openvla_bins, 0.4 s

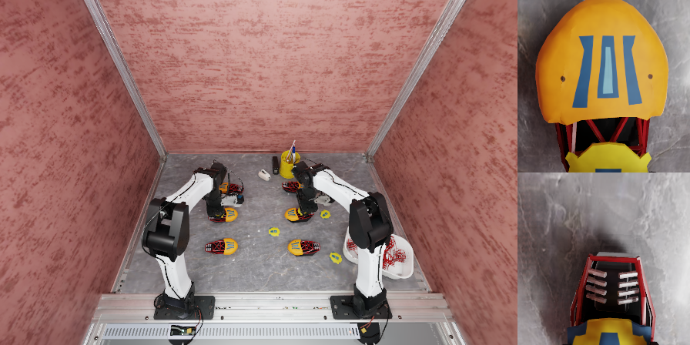R 195 161 935, 0 64 76, 10 76 -64, 40. L -174 171 920, -1 64 77, 20 75 -63, 40. Camera 888, 1 -63 -77

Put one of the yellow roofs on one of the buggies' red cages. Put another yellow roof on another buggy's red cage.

128 128 129 128 128 128 106 128 128 128 128 128 128 108
